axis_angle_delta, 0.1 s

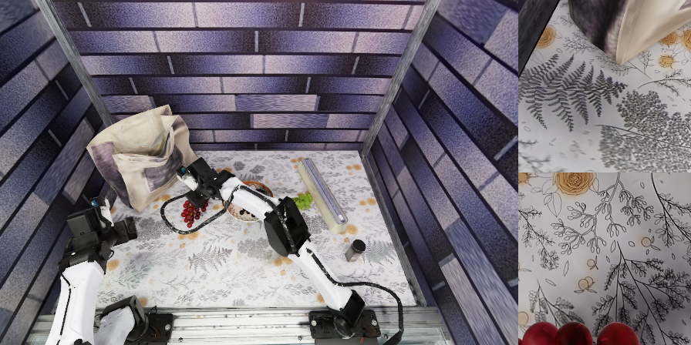R 412 182 97, 35 52 -78, 83 -56 0, 50. L 255 400 150, 70 23 -68, 31 -95 0, 94. Camera -138 -38 870, 65 -2 -76, -2 -100 1

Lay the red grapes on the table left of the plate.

right position: -0.9 -0.2 -3.7; rotation: -0.88 0.43 0.20 4.0; gripper: 4.5
left position: 0.0 0.0 0.0
